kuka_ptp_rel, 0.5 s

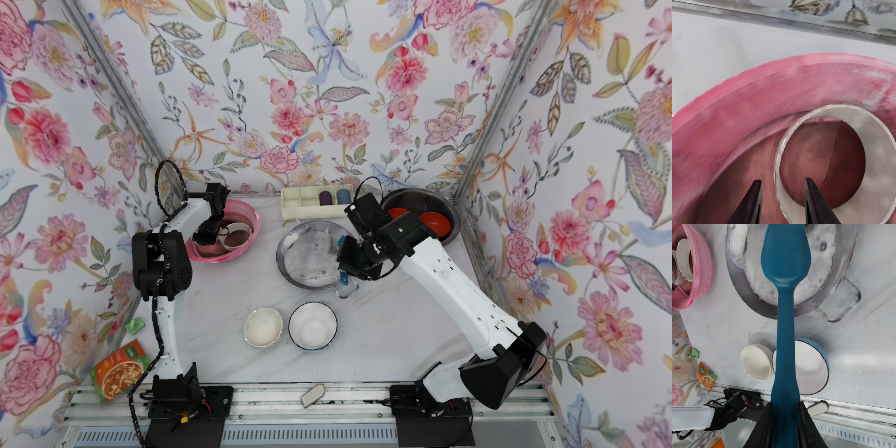R joints 36 82 91 -73 -11 55, 241 -89 265, 24 41 -88, -22 -86 -46, 19. L joints 0 131 109 -59 -31 -91, 475 392 74, 15 52 -84, 99 0 17, 30. Camera -125 -64 872, 64 0 -77, -1 -100 0

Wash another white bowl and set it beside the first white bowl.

R: GRIP(0.0)
L: PTP_REL {A1 0.83, A2 0.83, A3 -1.15, A4 1.41, A5 0.28, A6 0.63}
L: GRIP(29.8)
